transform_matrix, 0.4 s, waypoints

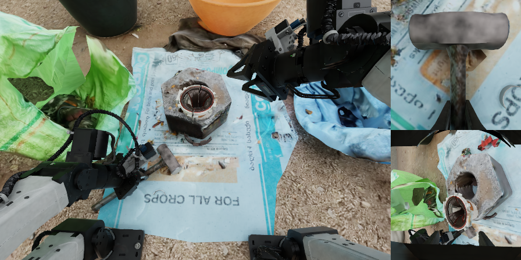R 331 -93 250, 41 63 -66, -7 -71 -71, 51. L 176 160 23, 27 -40 -88, -80 -60 3, 17. Camera 36 -17 556, 48 5 -88, 4 -100 -3
right matrix: 0.910 -0.067 0.408 0.331 -0.332 -0.705 0.626 -0.093 0.246 -0.706 -0.664 0.250; gripper: 0.051
left matrix: 0.538 -0.800 0.266 0.176 -0.693 -0.599 -0.401 0.160 0.481 0.031 -0.876 0.023; gripper: 0.017

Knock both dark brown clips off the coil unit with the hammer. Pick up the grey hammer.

right matrix: 0.901 -0.056 0.431 0.324 -0.346 -0.692 0.634 -0.096 0.263 -0.720 -0.642 0.261; gripper: 0.052
left matrix: 0.558 -0.800 0.221 0.157 -0.684 -0.594 -0.424 0.157 0.470 0.085 -0.878 0.001; gripper: 0.050
